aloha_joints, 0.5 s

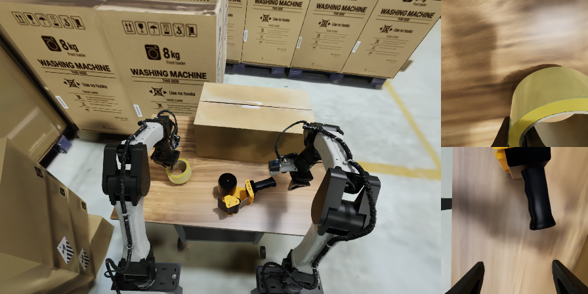R joints -11 104 86 -79 -14 -109, 309 -249 129, -7 26 -96, 99 13 -4, 71. L joints -1 121 94 -63 1 14, 399 224 52, -1 -1 -100, -25 -97 1, 15. Camera -82 6 806, 62 0 -78, 3 -100 2
[-0.010, 2.116, 1.633, -1.100, 0.013, 0.237, 0.16, -0.192, 1.817, 1.502, -1.378, -0.245, -1.909, 0.76]

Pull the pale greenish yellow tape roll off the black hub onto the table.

[-0.011, 2.122, 1.615, -1.074, -0.005, 0.242, 0.00, -0.198, 1.812, 1.523, -1.384, -0.237, -1.919, 0.77]
